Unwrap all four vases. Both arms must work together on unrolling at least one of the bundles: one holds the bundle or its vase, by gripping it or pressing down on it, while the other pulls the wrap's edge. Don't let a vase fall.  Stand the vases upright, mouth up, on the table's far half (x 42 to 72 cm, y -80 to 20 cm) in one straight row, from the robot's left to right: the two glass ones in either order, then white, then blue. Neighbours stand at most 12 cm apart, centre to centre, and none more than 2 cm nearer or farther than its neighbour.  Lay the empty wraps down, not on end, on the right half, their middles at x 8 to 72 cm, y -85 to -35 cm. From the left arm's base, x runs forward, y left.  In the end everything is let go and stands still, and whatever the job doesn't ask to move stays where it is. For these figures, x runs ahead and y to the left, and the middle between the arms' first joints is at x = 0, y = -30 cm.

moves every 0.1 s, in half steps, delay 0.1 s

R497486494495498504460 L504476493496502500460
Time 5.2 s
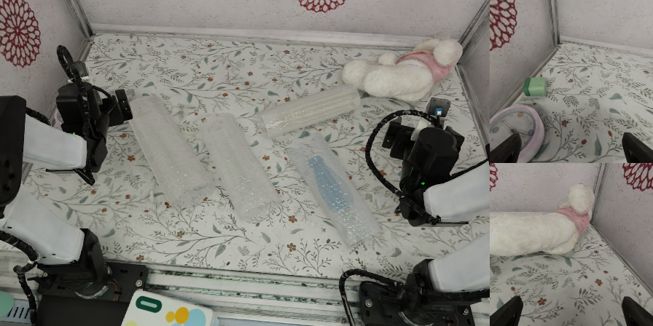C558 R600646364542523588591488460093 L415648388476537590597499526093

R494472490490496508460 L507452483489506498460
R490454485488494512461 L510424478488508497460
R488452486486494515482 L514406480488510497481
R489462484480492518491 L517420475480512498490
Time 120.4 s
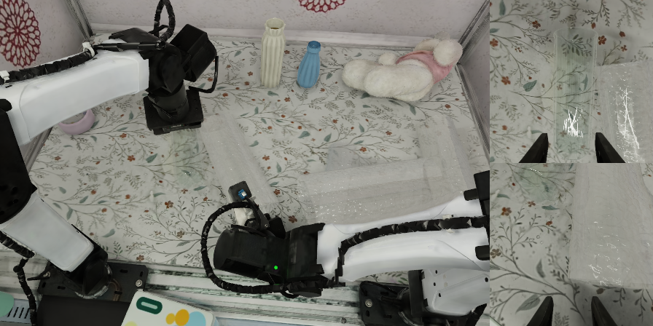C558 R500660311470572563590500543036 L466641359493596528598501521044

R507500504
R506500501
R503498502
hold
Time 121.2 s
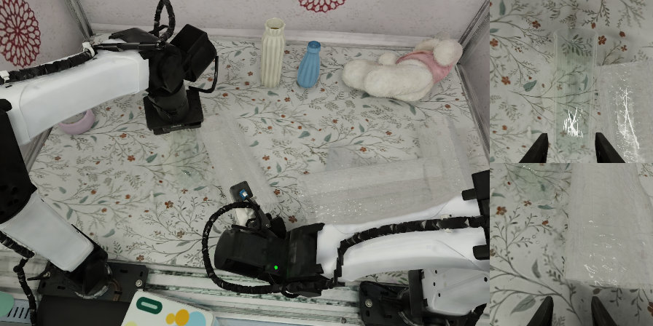C558 R501661312471571564591499542036 L466641359493596528598501521044

hold
R491514507500504500500 L501500498500500500540
R485532514500508500500 L501500498500500500540
R479536524500508500500 L496524507486502492523
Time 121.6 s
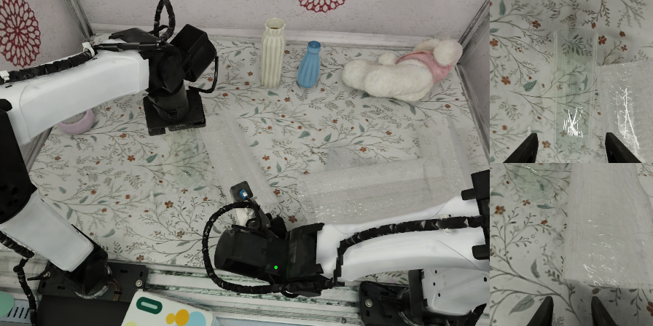C558 R501662312473572564591498541036 L466641359493596528598501521072

R469528533500508504500 L491546515471506483500
R458504540503506511500 L490566522460508477500
R450492542503502515500 L498574522454512473500
R456490527502498513500 L517568519462516470500
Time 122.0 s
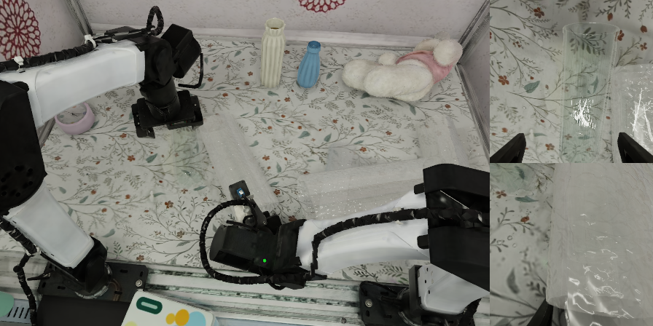C558 R501668317479573565593494537036 L461649361497599514597499524085

R463490515501498510500 L524556519471516471500
R468490507499496509500 L524544510478514478500
R470490503499496509500 L524536510487510483500
R474492501499498509500 L523532509491508488500
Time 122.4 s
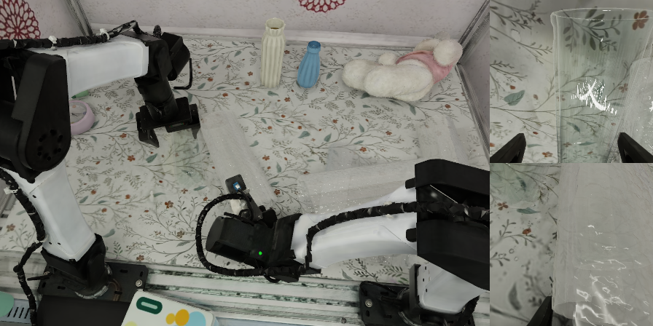C558 R499668320478572566593495537036 L461659363508600498597493521085

R475494499499498509500 L519534504493506491500
R478496498498498508500 L512532503492504493500
R483498497 L509528501493502496500
R490500497 L506528497493502496500
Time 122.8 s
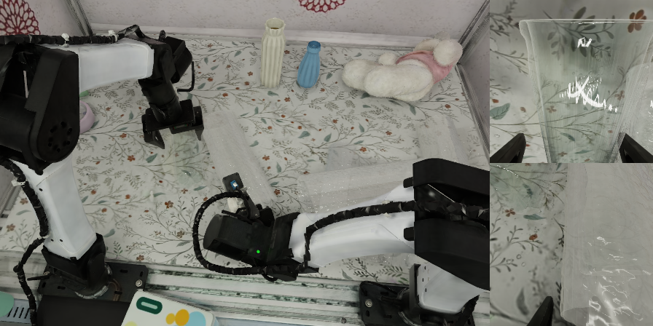C558 R497667320476571566593497537036 L463663365512599496598490519085

R495500497 L505528496492502498500
L505528496492502498500
L505526496492502498500
L505520496494502499500
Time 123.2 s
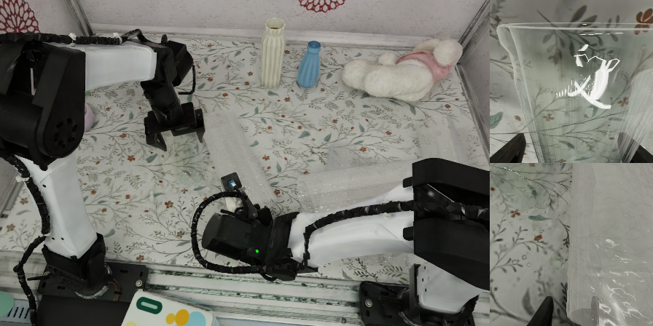C558 R496667320474571565593499538036 L464666365512599494598489519085

L503514495
L503510495
L502510492
L502510492
L502510492
L503508495
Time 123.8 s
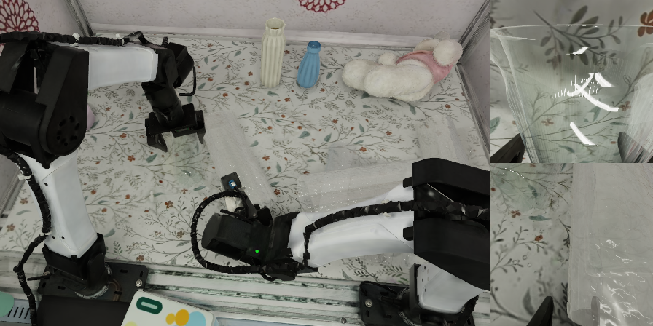C558 R496667320474571565593499538036 L464667365512599494598489519085

L503506495
L504502498
hold
hold
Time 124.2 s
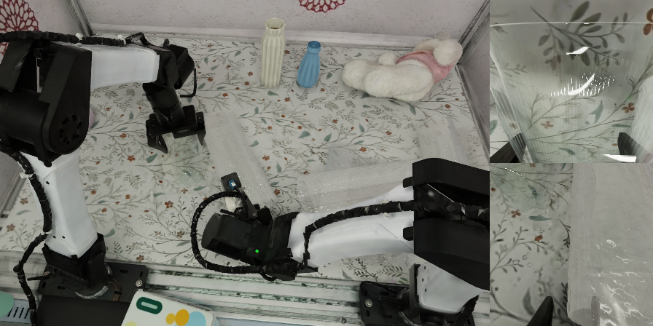C558 R496667320474571565593499538036 L464668365512599493598490519085

R502500501501500498465 L501500498499500497460
R502502501501500498465 L501500498498500499460
R502500501501500498485 L497500494497500501460
R504510493 L496502495498498503460
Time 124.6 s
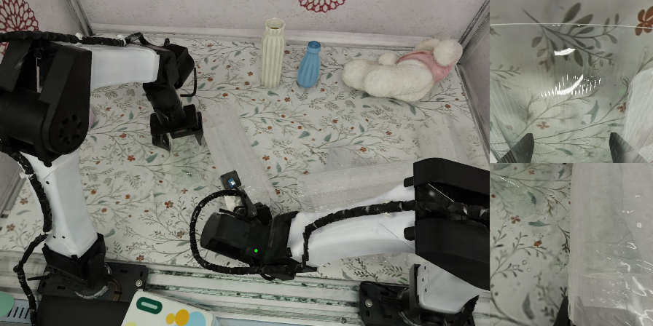C558 R496665321475570567593498537004 L465668365514599493598488518070

R502512492494498499500 L496500495498498503460
R502512492494498499500 L496500495
R502512492494498499498 L495472497507498504490
R502510492 L495440497516498505490
R504510493 L496412500525496505490
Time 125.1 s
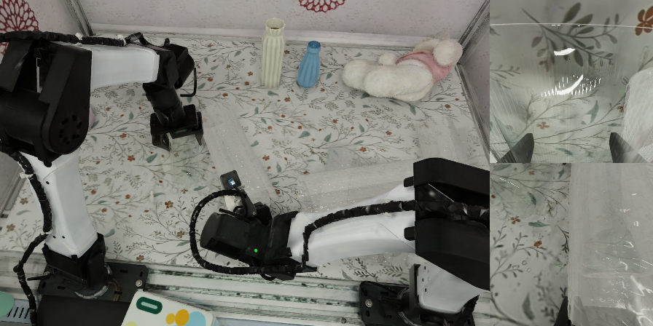C558 R496665321475570567593498537004 L464668365513599493598489518070

R504510493 L498412503526496504490
R504510493 L505396519535496500490
R504510493 L506392525539498500490
R504510493 L504392528541498501490
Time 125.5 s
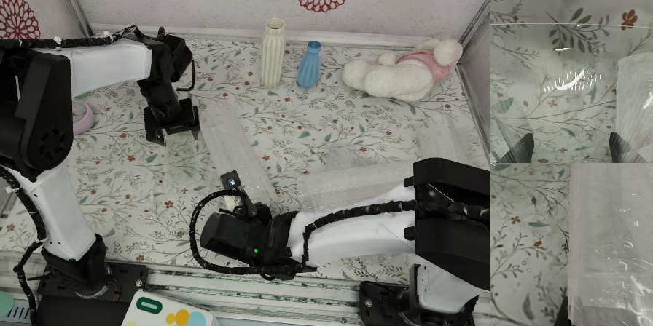C558 R496665321475570567593498537004 L463659364510600501598490518070

R504510493 L508386549549500499490
R504510493 L510386569557504499490
R504510493 L511404567550502497490
R504510493 L515400585559506495490
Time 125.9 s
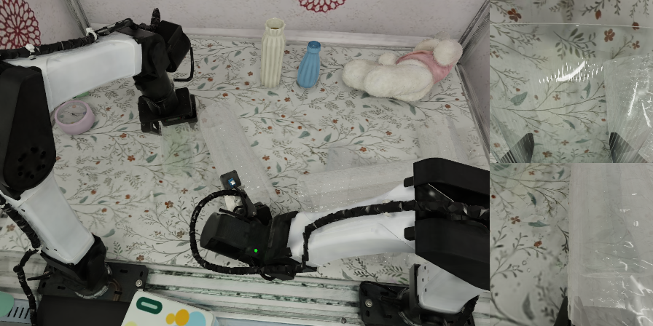C558 R496665321475570567593498537004 L462650366507599513598491516070

R504510493 L518394599564510494490
R504510493 L520400591561510492490
R497482489496506500498 L522388604568512491490
R492456486496514500498 L521376614573512490490
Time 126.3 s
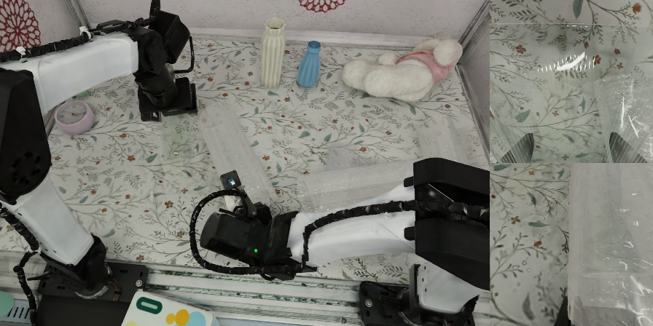C558 R496665321476570567593498536003 L463646373507596527599490510070

R493458489497514498498 L518384599566510490490
R495442485498516499498 L520376607571512491490
R503456490501512498498 L515386588562508490490
R501436491502518497498 L514374601569508490490
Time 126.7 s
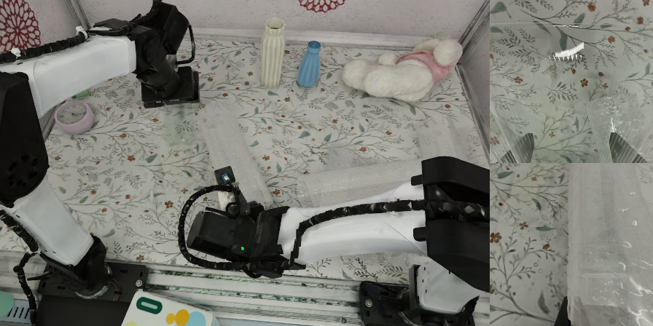C558 R493660319479572566595499531003 L465642380509591539599489503070

R505448496504514498498 L512382586562504490490
R500430496505518499498 L512378598569508490490
R500424493505522499498 L513374608578510490490
R499434495505518499498 L511382595572508489490
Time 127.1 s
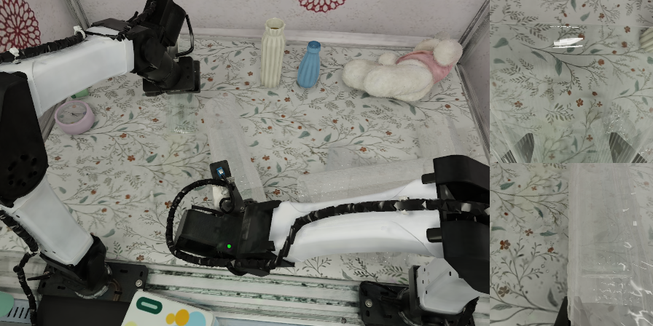C558 R492653318484573566597499524003 L465639388512585551599488496070

R500430496508518498498 L512386602576508489490
R506432497508516495498 L514388610582510488490
R505444499508512495498 L515390597575508486490
R502440497506508497498 L517394605580508487490
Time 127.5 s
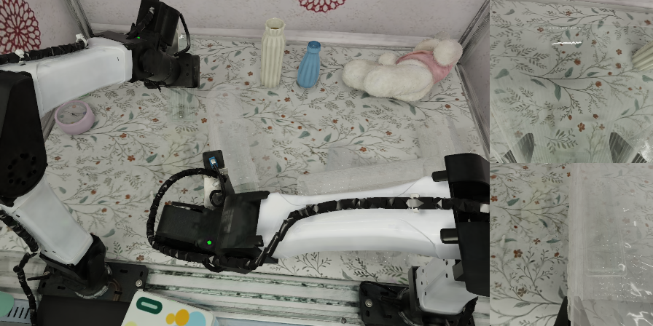C558 R489644317489573568599500516003 L465639395515576563599489489070

R503442495506506494498 L522398613584512487490
R495432492505504496498 L522406624591514487490
R492426490506502497498 L520406628594516486490
R500446493505500496498 L520386604585512485490
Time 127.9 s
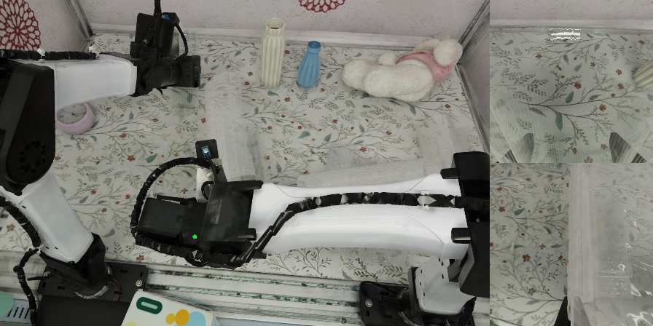C558 R487635316491573568599500513003 L465643405519563575598491482070

R505466496505500496498 L522362580575508484490
R508484498505500496498 L522344557565506485490
R505488499505500496498 L519354546558504485490
R499468497 L519372562565508488490
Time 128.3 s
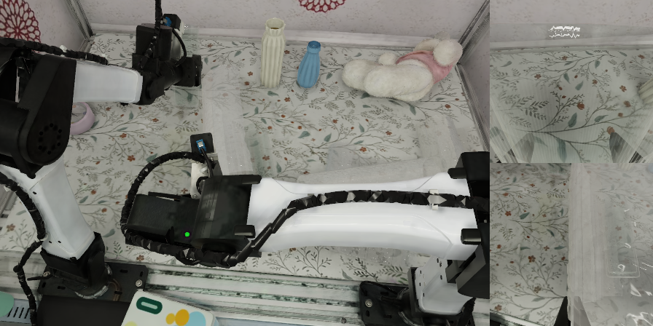C558 R487631315491572568599500513003 L466644412522553582597493478070

R494448494 L518382583578512486490
R489434491 L517400596583512486490
R487426490 L514416594579512489490
R494446494 L516412584572508489490
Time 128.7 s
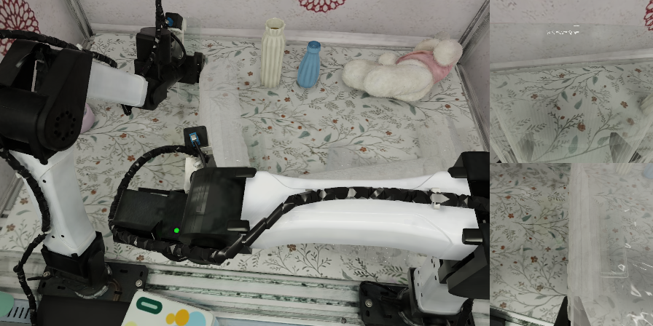C558 R485625315492573568599499513003 L467645420527539588596495473070

R504472498 L520416572562508490490
R513496501504502493498 L521432559550506490490
R511500502504502493498 L517446550542504492490
R505498503 L511448537535502493490
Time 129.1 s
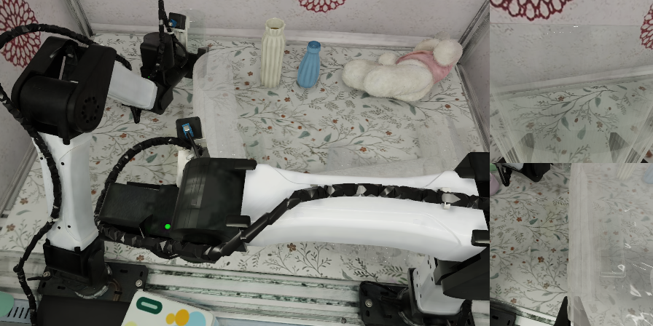C558 R484620314491573568599499514003 L469645429531524592595497469069

R502496504 L509460528526502495490
R502492504 L507470523524500495490
R501490505 L506472522521500496490
R500490504 L504478516519500495490
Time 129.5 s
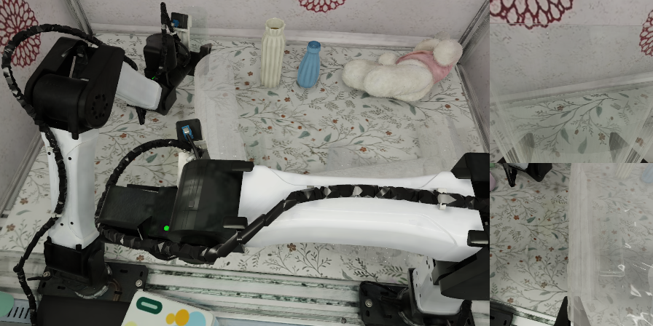C558 R484621313492573568599498513003 L471646433532517593595498468069

R500492504 L503486511516500496490
R501494503 L503490511515500497490
L502496508513500498490
L502500508510500499490
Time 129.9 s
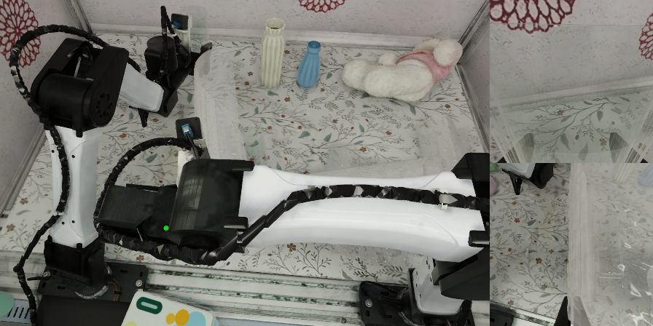C558 R484620314492571570599498513003 L471646433532514594595498468069

L501506505508500498490
L501506505507500500490
L501506505505500499490
L501506505
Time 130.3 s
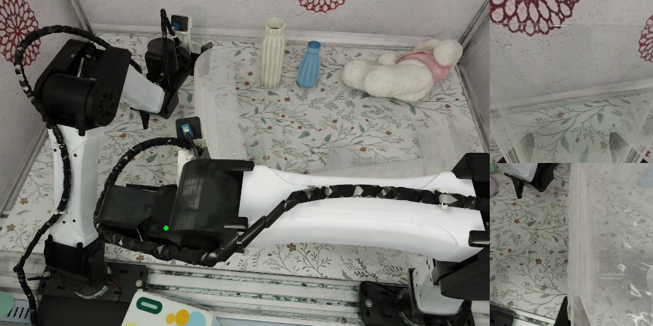C558 R484620314493571570599498513003 L471646434532512594595498468069

L502506504
L502506504
L501506503
L501506503
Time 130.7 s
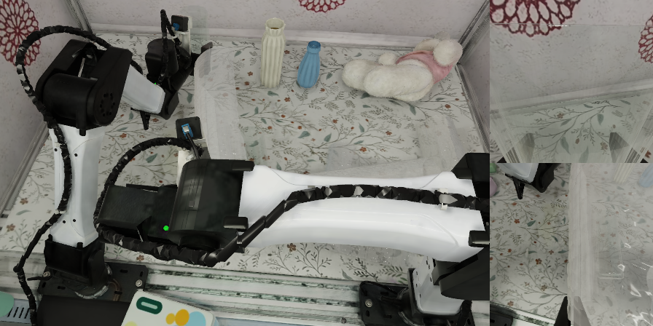C558 R484620314493571570599498513003 L471646434532510594595498468069

L502504501
L500504500
L500504500
L500504500
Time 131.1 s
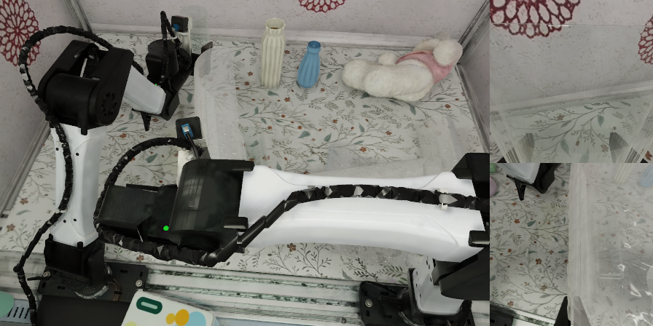C558 R484620314492571570599498513003 L471646435532509594595498468069

L500504500
L500504500
L500504500
L500504500
L500504500
L500504500
L500504500
L498504499
L500504500
L500504500
L500504500
L501504498
hold
L498504499
R516476505500500504498 L498504499499500502522
R532452512499502509498 L500504500499500502522
R546428516499504513498 L500504500499500502520
R541436513498502511498 L500494500
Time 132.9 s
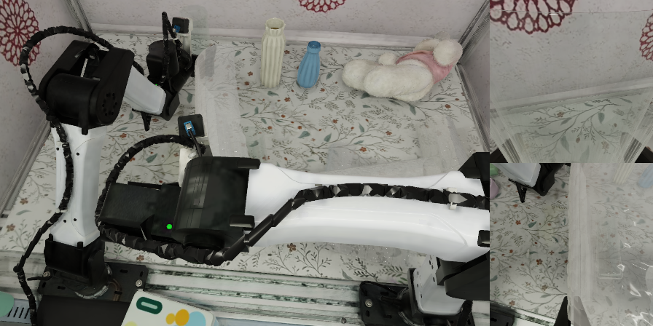C558 R486617314491571570599500513003 L471648434532512594595499468090

R546438516497502510498 L500482500506500497500
R545440515495502509498 L500476500508500498500
R551432516497502510498 L500474500508500498500
R540442512497500510498 L500476500508500498500
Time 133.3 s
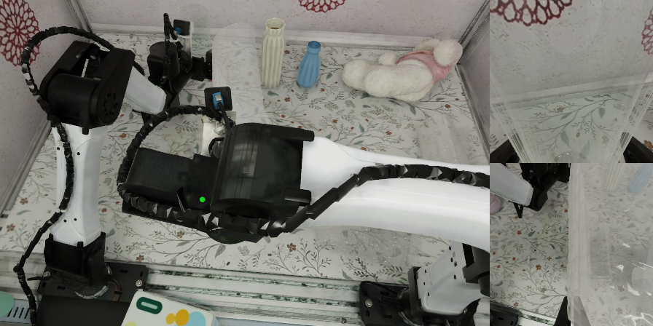C558 R493607316489570570599506509003 L471650434532514594595499468090

R548444510498500508498 L493464480508500498500
R557448510498500508498 L486452457506500497500
R565446513498502508498 L481440442506500497500
R576448513498502508498 L482412443509500496500
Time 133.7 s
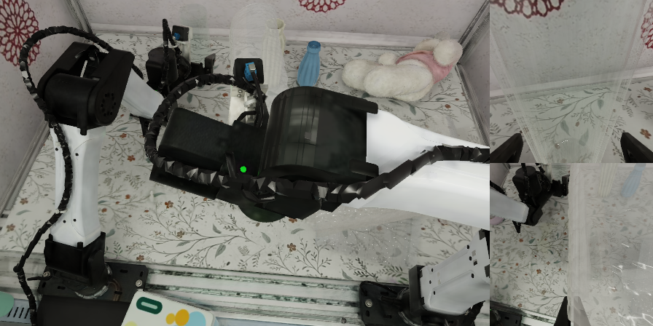C558 R502597319487570571599513507003 L469652428532518593595499468090

R583458509499502506498 L484398449512500495500
R586468507498502503498 L483408446509498496500
R561488503 L488436461506498497500
R558494504498500496498 L495454458497498501500
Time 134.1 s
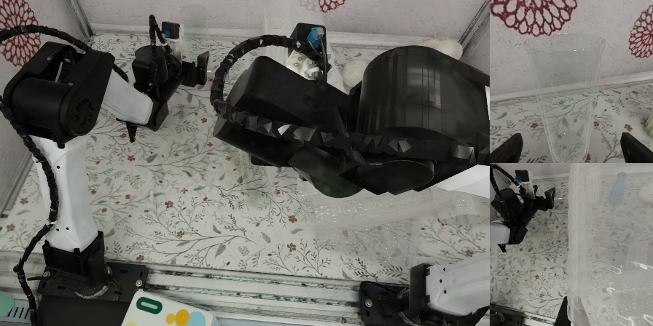C558 R513589320485568572598519503003 L467641421532514594595499468090

R561498506498500496498 L498464452489496503500
R579496507497502498498 L497462438482494503500
R562492504 L502462453487494502500
R562488502500500500498 L504470454484492504500
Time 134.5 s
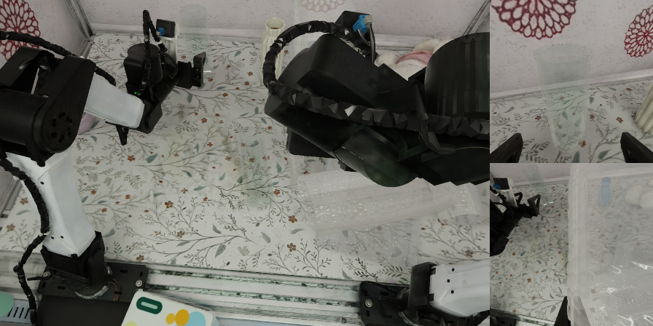C558 R524586322486568572598520500003 L466635413531517594595499469090

R561494503498500499498 L501488452476490505500
R575496507497502498498 L502494438468488507500
R556498503 L501490452476490505500
R557498499499498497498 L498490452476490505500
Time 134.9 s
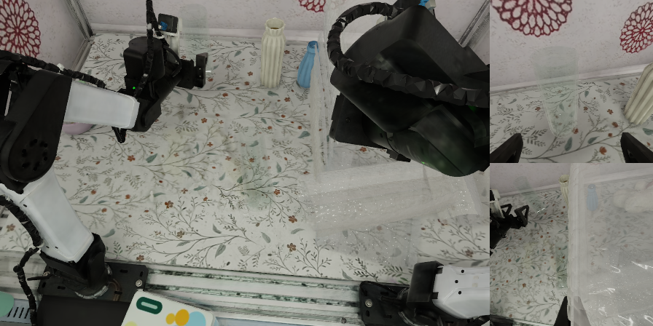C558 R536583323488566574597523496003 L468631406528525593596500471090

R559504498498496496498 L496500451473488507500
R573508502498498496498 L500496442470488508500
R553504501 L499488455478490506500
R546506497499492497498 L499480455479488504500
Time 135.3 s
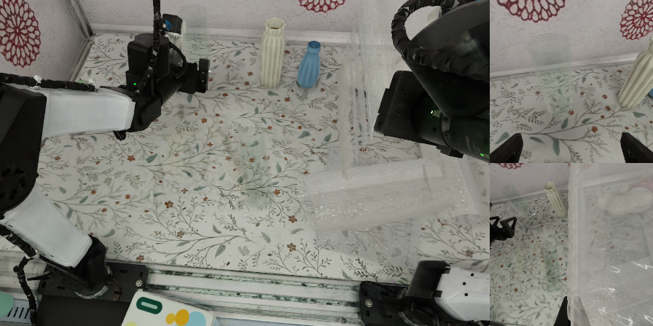C558 R549582323491566575597523491003 L470630399524537590596500474090

R548510498498492496498 L501480452476486505500
R559514502498494496498 L508476444476486505500
R555512502498492499498 L517478431472484504500
R544506500502486501498 L521488424466482506500
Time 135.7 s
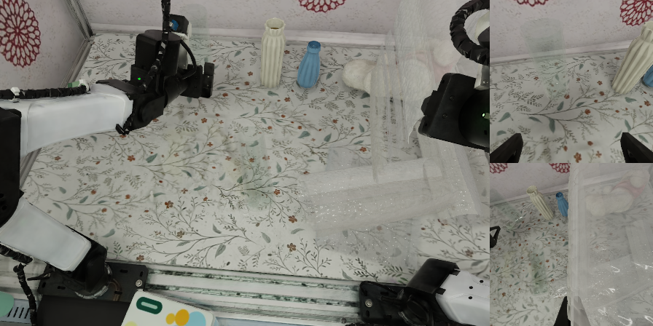C558 R562583322496567574597522486003 L472629392521547586597501476090

R524504503502482501498 L516496433467482504500
R511502509503480499498 L517508431466480506500
R505504512503478499498 L517514429466478506500
R506500513506480501498 L525516426466478506500
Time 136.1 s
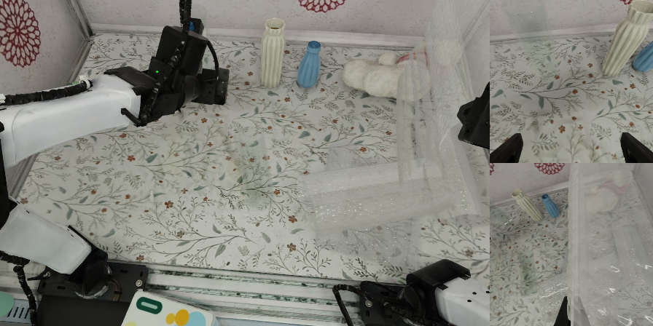C558 R572584319498568573596522482003 L479629382516560578598499480090

R510498511508480502498 L529522427465478505500
R507496511508478502498 L527532427463476508500
R505498515509478501498 L521534429463476508500
R504502514509478501498 L522532427463476508500
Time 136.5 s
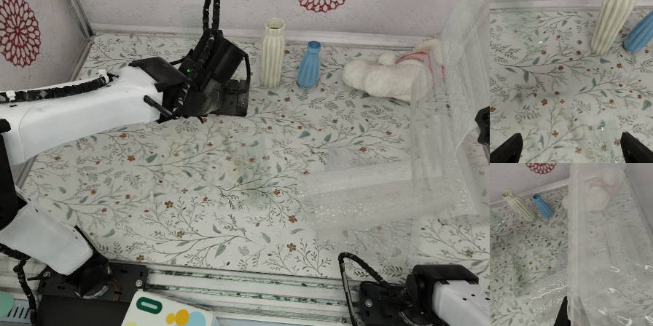C558 R579585319500568573595522479003 L489631371513572568599497485090

R506504513509478501498 L523528425464476509500
R509502512509478501498 L523526425466476510500
R513510510509478501498 L524526424464478509500
R514520508507476500498 L523528421463478511500
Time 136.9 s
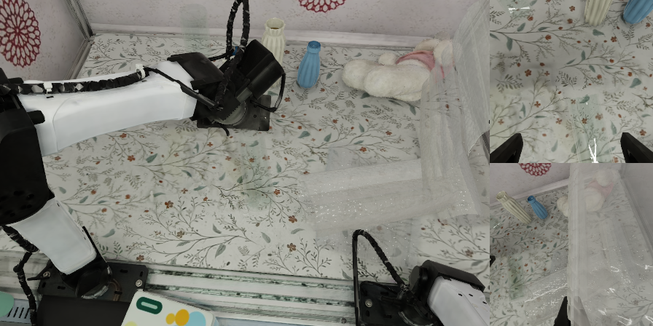C558 R584586318501568573595522478003 L498636361507583556600497492090

R514524508506478501498 L522526423464478509500
R519530507507476500498 L526526418462480510500
R524536507509476501498 L525526415462480510500
R528542507508478502498 L523524418462480510500
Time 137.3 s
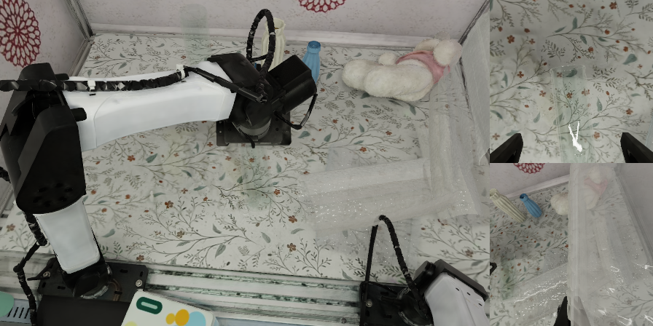C558 R591591317502569573595522477003 L506640352503591542600497499090

R530548508508478502498 L505516440471484510500
R533552508511478502498 L487508460481488509500
R536558505511480502498 L475500476489490510500
R531564507511482504498 L475496483494492510500
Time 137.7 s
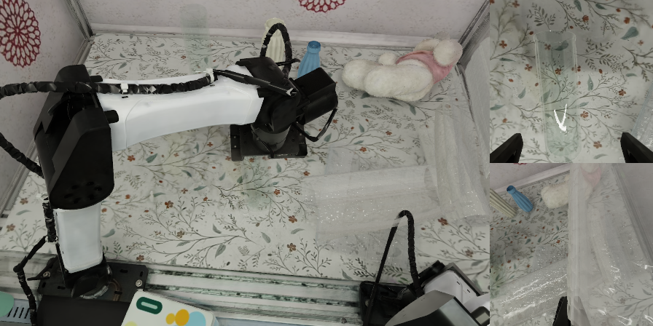C558 R598601315499570571595524477003 L511643344501595531600498504090

R524572507513482505498 L477494488495494509500
R521576508514484508498 L480494491495496509500
R520574509517486507498 L483494493498498508500
R516572512518488508498 L487496495499498506500
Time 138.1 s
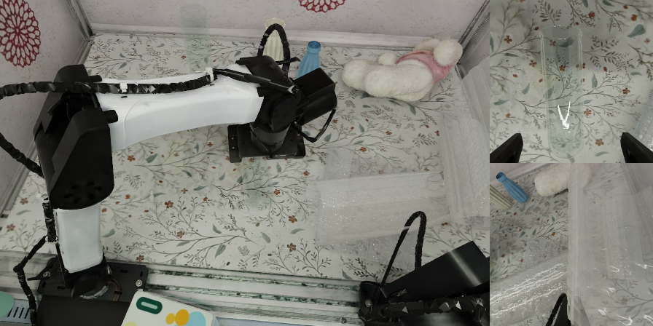C558 R602615314492571570593530479003 L510642343498595530600500506090

R513574513519490511498 L490500497
R511546513518492506498 L494500499
R511546513518492508498
R509554512519494511498
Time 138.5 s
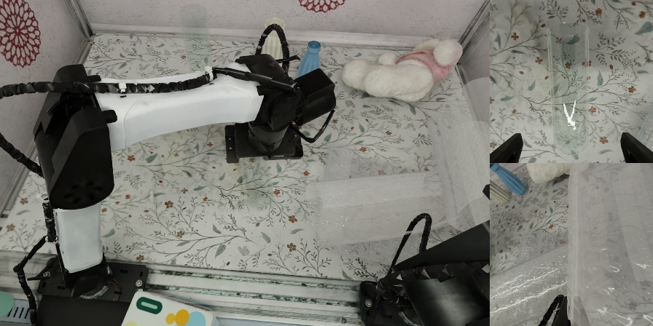C558 R604628313485570570591538481003 L508642343496596528600502507090

R506568510519496518498
R504552509517496515498
R506542510519496511498
R505532512519496507498
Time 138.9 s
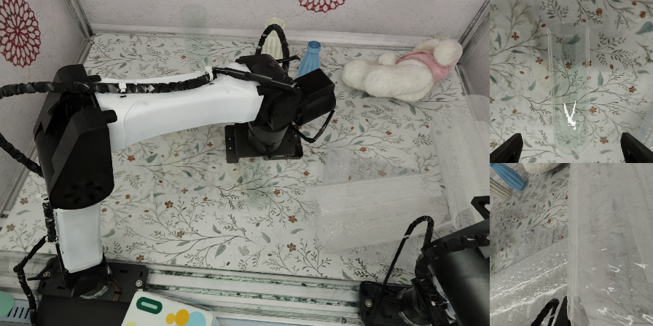C558 R605639313477568570586547483003 L508642343496596529600502507090

R502530513520498509498
R500526512517498510498
R500518512518500508498
R498514511517500507498
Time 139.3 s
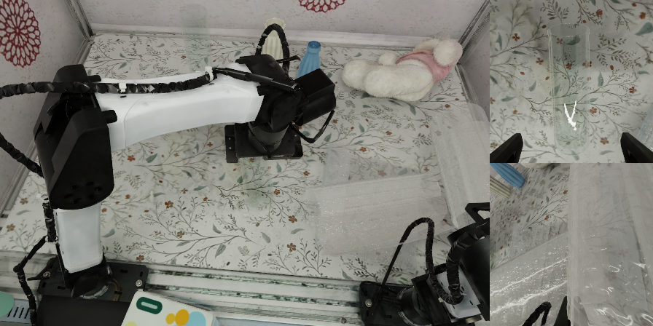C558 R606645312473566570584552484003 L508642343496596529600502507090

R497510512517500507498
R496510511517500507498
R496510511517502510498
R494510510517502510498
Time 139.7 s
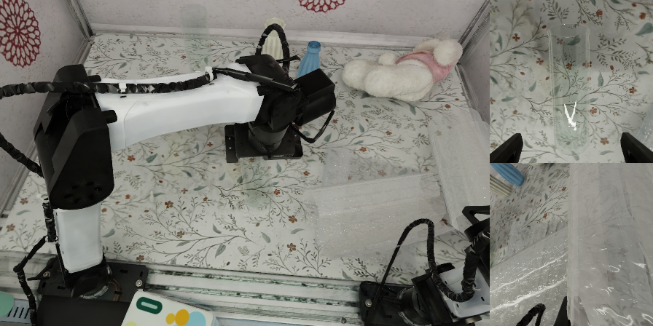C558 R606648312471565571583554485003 L508642343496596529600502507090

R496504511517502507498
R496498511516502505498
R496492511514502504498
R494492510516502505498
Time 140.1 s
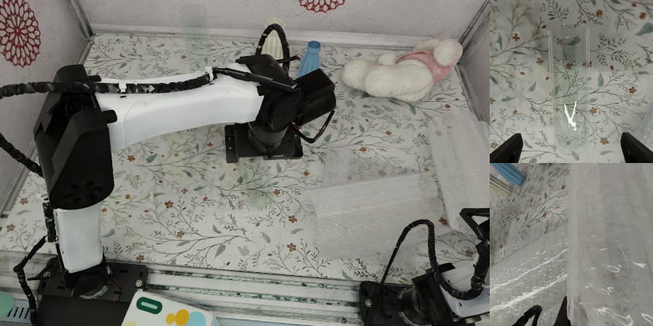C558 R606650312470564571582555486003 L508642343496596529600502507090

R494492510515502506498
R495492509513502505498
R495492509510502503498
R497492505506502501498
